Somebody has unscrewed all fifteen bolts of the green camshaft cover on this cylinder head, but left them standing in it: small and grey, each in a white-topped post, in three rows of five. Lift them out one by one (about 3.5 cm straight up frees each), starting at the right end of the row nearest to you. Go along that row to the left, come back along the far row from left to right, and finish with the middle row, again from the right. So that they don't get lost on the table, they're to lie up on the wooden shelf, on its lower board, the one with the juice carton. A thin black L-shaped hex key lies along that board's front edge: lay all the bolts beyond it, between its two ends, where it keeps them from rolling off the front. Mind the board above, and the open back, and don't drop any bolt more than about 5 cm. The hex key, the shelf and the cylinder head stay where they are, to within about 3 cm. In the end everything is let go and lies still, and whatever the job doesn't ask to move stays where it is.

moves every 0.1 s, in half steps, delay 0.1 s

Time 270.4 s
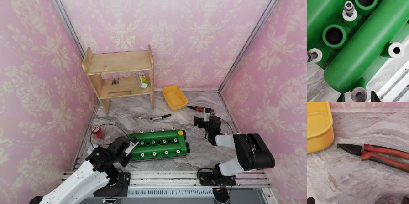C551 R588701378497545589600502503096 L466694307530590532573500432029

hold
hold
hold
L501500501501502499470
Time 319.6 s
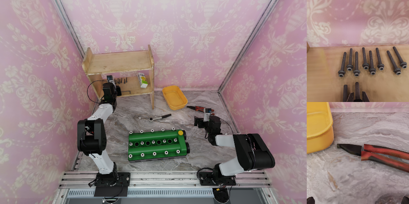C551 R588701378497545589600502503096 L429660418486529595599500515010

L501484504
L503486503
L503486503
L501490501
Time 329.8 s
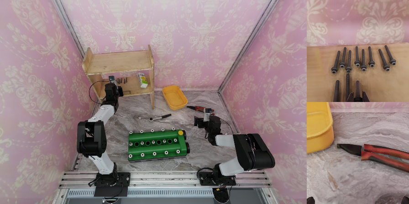C551 R588701378497545589600502503096 L433659416487528595599500514010

L500492500
L500492500
L500492500
L500492500
L500494500
L500496500
hold
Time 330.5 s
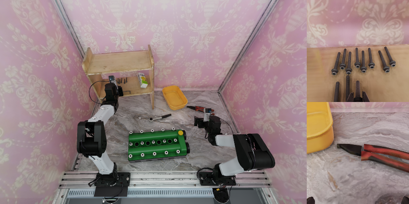C551 R588701378497545589600502503096 L433658416487527595599500514010

hold
hold
hold
L500488500500500500521
L501478499500500500521
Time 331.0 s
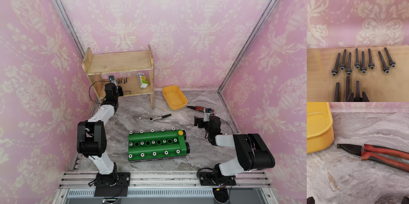C551 R588701378497545589600502503096 L433658416487527595599500514011

L504476476500498500517
L505484452
L514496416494498500500
L522510394492498500500
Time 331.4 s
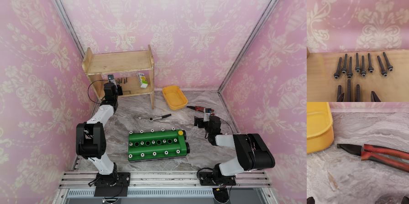C551 R588701378497545589600502503096 L433654413487524596599500514030

L549540366476510499500
L577566349463526498500
L602576340452538498500
L615576338445544499500
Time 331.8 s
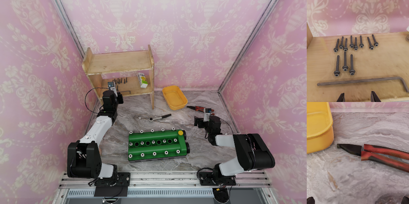C551 R588701378497545589600502503096 L439654393492530595600500508030

L632574344439552505500
L638580344435558509500
L638590349431560517500
L632586355430562521500
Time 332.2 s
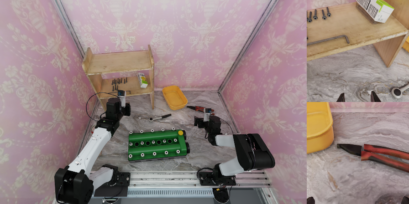C551 R588701378497545589600502503096 L460657372517548586598500481030

L629574364435560526500
L625568368440560531500
L624576375445556536500
L620580379450554538500
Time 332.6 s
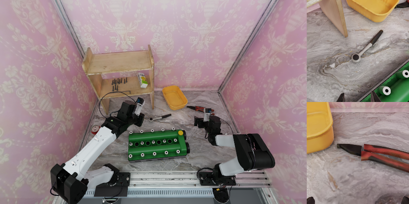C551 R588701378497545589600502503096 L488664352538572558583500445030

L619584389458550537500
L619582401467546534500
L603598414475540529500
L588610424481536526500
